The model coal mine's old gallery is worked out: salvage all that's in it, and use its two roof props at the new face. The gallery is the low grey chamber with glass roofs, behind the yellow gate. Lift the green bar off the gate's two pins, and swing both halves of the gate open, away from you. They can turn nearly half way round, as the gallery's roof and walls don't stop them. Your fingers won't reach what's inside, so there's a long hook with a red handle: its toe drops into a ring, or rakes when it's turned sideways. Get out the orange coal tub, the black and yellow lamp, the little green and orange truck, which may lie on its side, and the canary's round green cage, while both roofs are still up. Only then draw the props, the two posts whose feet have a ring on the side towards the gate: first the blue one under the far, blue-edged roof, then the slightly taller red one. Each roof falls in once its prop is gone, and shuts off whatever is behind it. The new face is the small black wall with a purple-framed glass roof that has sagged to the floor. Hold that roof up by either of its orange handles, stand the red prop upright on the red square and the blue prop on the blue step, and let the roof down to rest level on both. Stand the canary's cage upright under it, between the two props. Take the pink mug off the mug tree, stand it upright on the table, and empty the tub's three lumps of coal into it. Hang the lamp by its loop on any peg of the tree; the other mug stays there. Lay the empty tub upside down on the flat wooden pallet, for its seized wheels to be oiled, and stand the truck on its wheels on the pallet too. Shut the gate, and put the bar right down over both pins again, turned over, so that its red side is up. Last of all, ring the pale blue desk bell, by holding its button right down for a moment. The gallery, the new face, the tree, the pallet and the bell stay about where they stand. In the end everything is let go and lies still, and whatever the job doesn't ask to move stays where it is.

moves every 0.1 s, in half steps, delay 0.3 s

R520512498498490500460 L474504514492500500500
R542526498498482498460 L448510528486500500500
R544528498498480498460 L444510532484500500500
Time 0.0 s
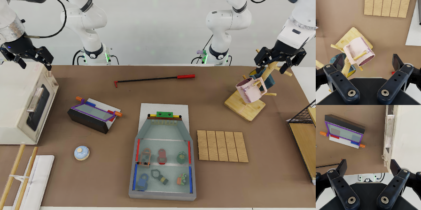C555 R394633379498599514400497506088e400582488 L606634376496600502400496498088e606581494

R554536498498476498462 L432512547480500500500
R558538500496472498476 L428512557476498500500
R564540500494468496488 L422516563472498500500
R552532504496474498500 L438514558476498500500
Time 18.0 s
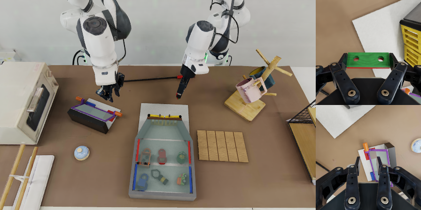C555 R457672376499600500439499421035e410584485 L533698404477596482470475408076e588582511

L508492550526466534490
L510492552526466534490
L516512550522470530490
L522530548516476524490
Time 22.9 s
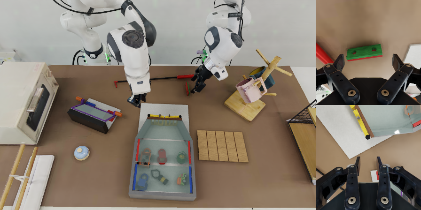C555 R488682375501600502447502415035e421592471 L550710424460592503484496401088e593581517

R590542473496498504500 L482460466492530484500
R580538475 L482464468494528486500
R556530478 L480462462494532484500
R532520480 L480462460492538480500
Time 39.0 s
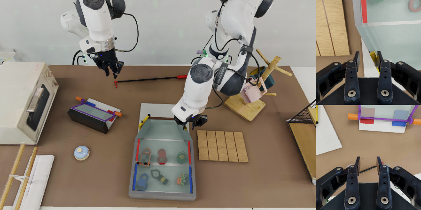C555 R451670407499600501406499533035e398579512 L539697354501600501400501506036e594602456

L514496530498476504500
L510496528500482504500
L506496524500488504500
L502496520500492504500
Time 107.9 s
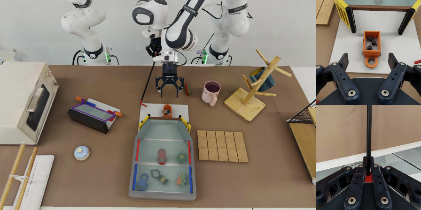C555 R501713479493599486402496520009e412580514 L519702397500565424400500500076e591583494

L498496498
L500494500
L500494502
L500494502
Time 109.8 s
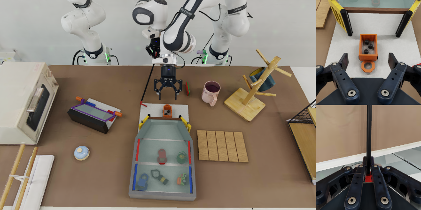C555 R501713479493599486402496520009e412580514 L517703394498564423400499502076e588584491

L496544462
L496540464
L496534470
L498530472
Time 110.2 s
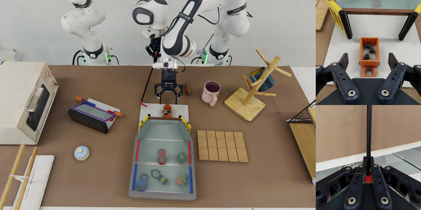C555 R501713479493599486402496520009e412580514 L518707389499564423400500501076e585586488

L498528474
L498528476
L498528476
L498528476
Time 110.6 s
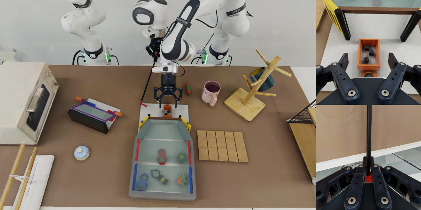C555 R501713479493599486402496520009e412580514 L517709386499564423400500501076e582587486

L498526478
L500522482
L500520486
L500516490
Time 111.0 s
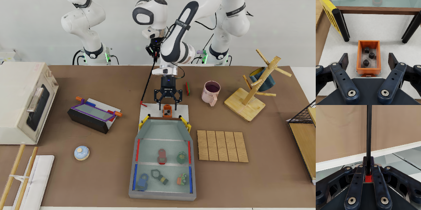C555 R501713479493599486402496520009e412580514 L517711384499564423400500501076e581588484

L500516492
L500514492
L500514492
L500514492
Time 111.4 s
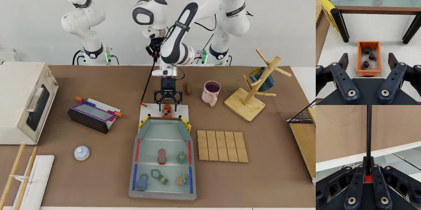C555 R501713479493599486402496520009e412580514 L517712384499564423400500501076e580589483

L500514492
L500514492
L500514492
L498512494
L496508498
L496504500
L496500502
L496500502
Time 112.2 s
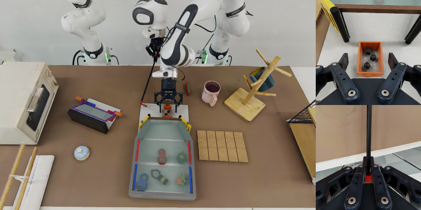C555 R501713479493599486402496520009e412580514 L518713382499564423400500501076e579590482

L496500502
hold
hold
hold
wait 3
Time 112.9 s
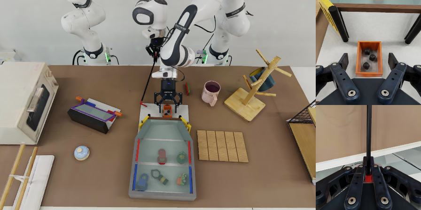C555 R501713479493599486402496520009e412580514 L517713382499564424400500501076e579590482

L502498498500500500460
L502498500500500500460
L502498500500500500460
L500498500500500500460
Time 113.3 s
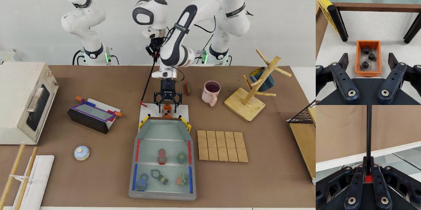C555 R501713479493599486402496520009e412580514 L517714383499565424400500501076e579590482

L500500502500500500460
L500500502500500500460
L500500502500500500460
L500500502500500500460
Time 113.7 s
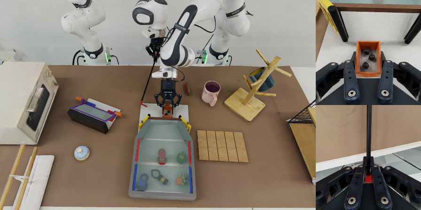C555 R501713479493599486402496520009e412580514 L517713382499564424400500501043e579590482

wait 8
L500480504
L500460508
L506430514504504498490
L514402522506506496490
L538396532518516492490
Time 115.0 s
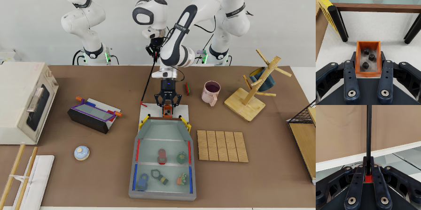C555 R501713479493599486402496520009e412580514 L517713383498564423400500502043e580589483

L564404544528524490490
L588422553536530488490
L600434555538532488490
L592446555536532488490
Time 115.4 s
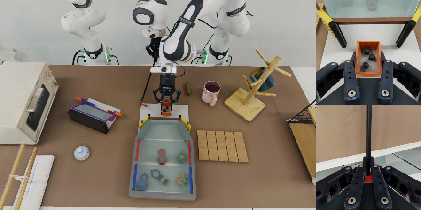C555 R501713479493599486402496520009e412580514 L517702385495570429401503511043e588585488

L570460551528524492490
L560466552526526492490
L542476548520520496490
L548474552526524494490
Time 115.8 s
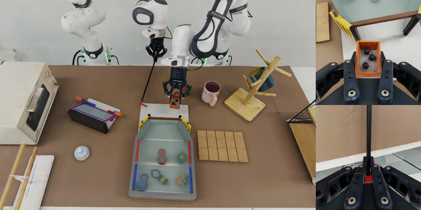C555 R501713479493599486402496520009e412580514 L528695388491581441403507524043e598582494

L556470558532528494490
L568464565538534490490
L571460571540536490490
L569462575540538490490
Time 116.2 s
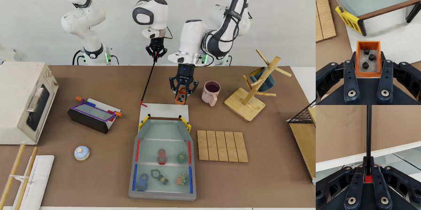C555 R501713479493599486402496520009e412580514 L534692391490587451407508535043e606581499

L561466576540540490490
L553472570540542490490
L548474562538542488490
L544480554536544486490
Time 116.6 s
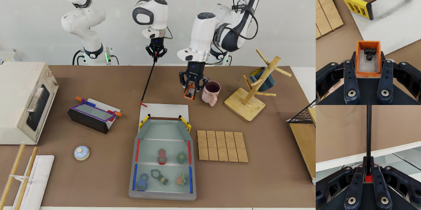C555 R501713479493599486402496520009e412580514 L546687397493595468415511551043e617581503

L540484550534544484490
L538488548534544482490
L536490548532544482490
L534494546530544482490
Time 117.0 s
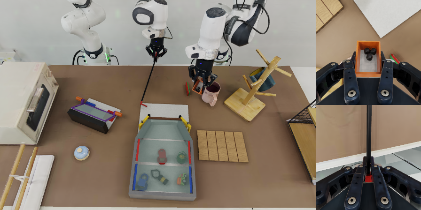C555 R501713479493599486402496520009e412580514 L556684402500599483427512568043e623582505

L536498542530546482490
L538500538528546480490
L542502532526546476490
L546504528524546474490
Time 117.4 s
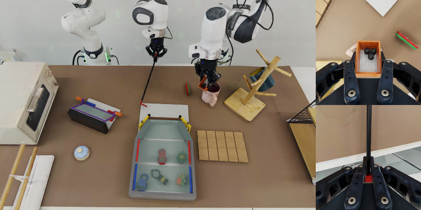C555 R501713479493599486402496520009e412580514 L564683407511599494443511582043e624582504

L548506526522548472490
L546506524522546472490
L540506524520540476490
L534504522520534480490
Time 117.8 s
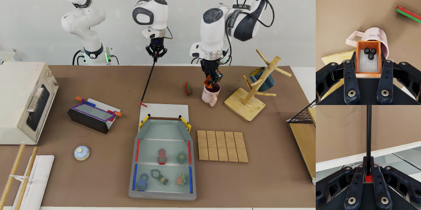C555 R501713479493599486402496520009e412580514 L571683410524597500463509592043e623582503

L520504518516526488490
L516504516514522490490
L514504516514520490490
L516504520514522490490
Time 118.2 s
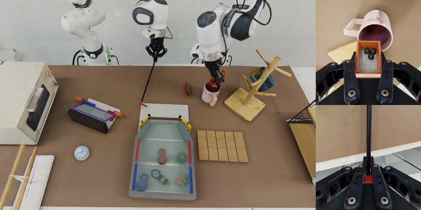C555 R501713479493599486402496520009e412580514 L578683412536593501479507597043e622582503

L516504520514522490490
L516506522514522490490
L516506522514520490490
L510508522514516494490
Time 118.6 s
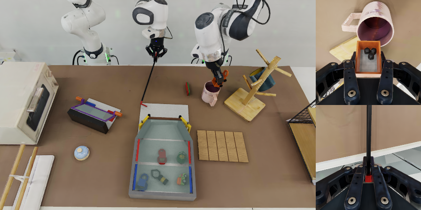C555 R501713479493599486402496520009e412580514 L580683412540592501485506599043e622582502

L504510522512512496490
L500510522510510498490
L500510520510510500490
L498508520510508500490
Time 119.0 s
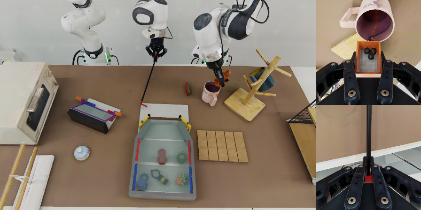C555 R501713479493599486402496520009e412580514 L582682412543590501490504599043e622582502

L498508522510508500490
L500508522510508500490
L500508522510508500490
L498508520510508500490
L498508520510508500490
L498508520510508500490
L498508520510508500490
L498508520510508500490
L498508518508506500490
L498508516506504502490
L498506510
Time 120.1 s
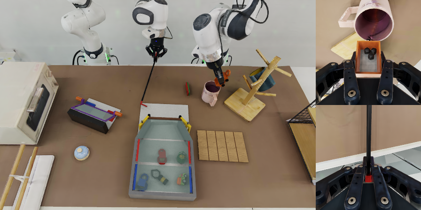C555 R501713479493599486402496520009e412580514 L582682413544590501492503600043e622582502

L500504508
L500504506
L500504506
L500504506
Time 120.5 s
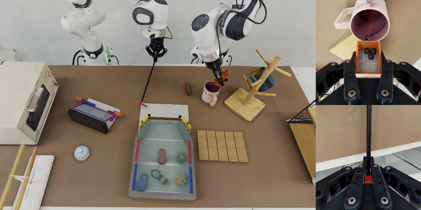C555 R501713479493599486402496520009e412580514 L582683414545589502494501600043e622582502

L500504506
L500504506
L500502506
L498502506
L496500504
L496500504
L496500504
L494502504502500496490
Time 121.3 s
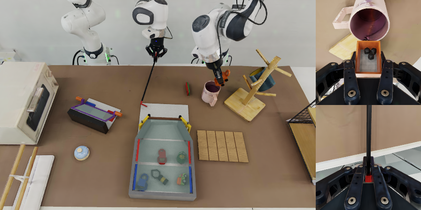C555 R501713479493599486402496520009e412580514 L582684414545589502494501600043e622582502

L494506504502500486490
L494510504502500476490
L496514500502498464490
L496514494500498458490
L494510486498496452490
L492504480496498450490
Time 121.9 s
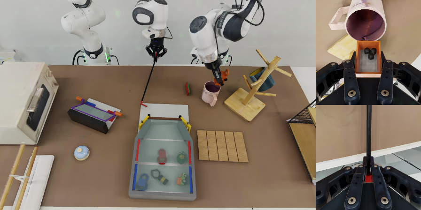C555 R501713479493599486402496520009e412580514 L582685417550587504496498600043e618582500

L490500478494498450490
L488496476494498452490
L486492476494498452490
L486490476494498454490
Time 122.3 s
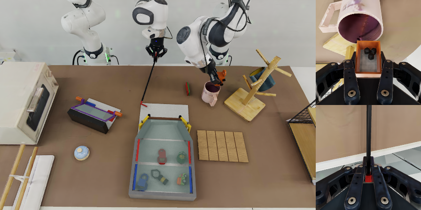C555 R501713479493599486402496520009e412580514 L582688418565575506495497600043e606581496

L486490478494500454490
L484490478494500454490
L484490480494500454490
L484492480496500454490
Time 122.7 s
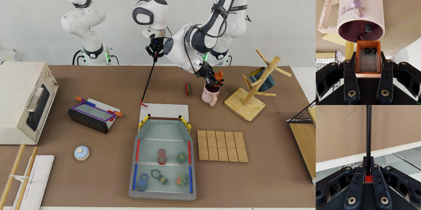C555 R501713479493599486402496520009e412580514 L581688417579561507494497600043e592583492

L484492480496500454490
L482494480496500454490
L482494482496502454490
L480494482496502456490
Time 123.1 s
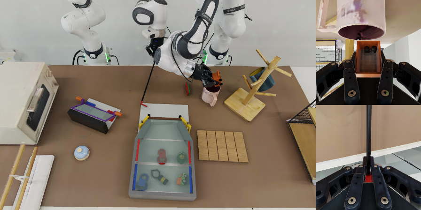C555 R501713479493599486402496520009e412580514 L580687417589545507494497600043e579587490

L480494482496502456490
L480494482496502456490
L482494484496502456490
L482496484496502456490
